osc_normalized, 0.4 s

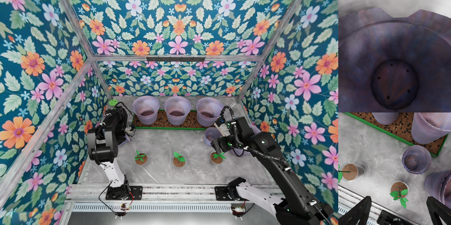R 206 -209 247, 44 20 -87, 42 -91 1, 90. L 311 412 70, -15 34 -93, -83 -55 -7, 91. Camera -107 58 890, 62 0 -79, 0 -100 0

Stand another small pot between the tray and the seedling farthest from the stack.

[0.000, 0.000, 0.000, 0.000, 0.000, 0.000, -1.00, 0.002, 0.005, -0.002, -0.006, 0.006, -0.003, -1.00]
